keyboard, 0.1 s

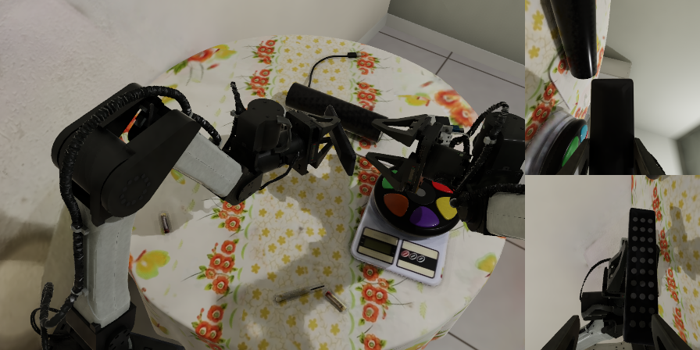R 191 533 478, -82 12 56, 2 98 -19, 65. L 129 586 550, 81 20 56, 6 -96 26, 39. Camera 719, 0 80 61, 100 0 0

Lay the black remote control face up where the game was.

R> a1 L> x14
